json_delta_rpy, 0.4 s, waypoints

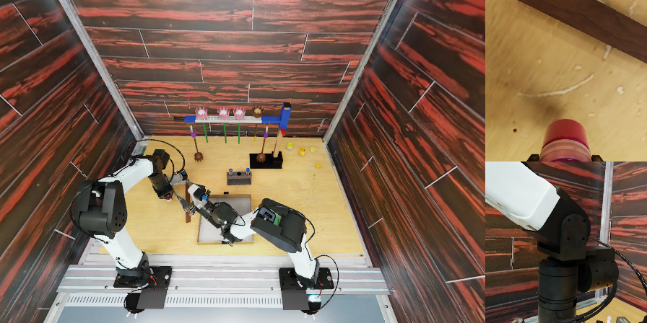R 250 159 243, 53 78 32, 82 -58 6, 55. L 325 283 62, 1 -2 -100, -82 -57 0, 31. Camera -112 -47 859, 63 -2 -78, 0 -100 2

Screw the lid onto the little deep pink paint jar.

{"right": {"position": {"x": -0.7, "y": 3.9, "z": -14.9}, "rotation": {"roll": -1.9, "pitch": 0.6, "yaw": 0.5}, "grip": 0.62}, "left": {"position": {"x": -2.2, "y": -0.8, "z": -20.6}, "rotation": {"roll": 0.7, "pitch": 0.0, "yaw": -0.1}, "grip": 0.00}}
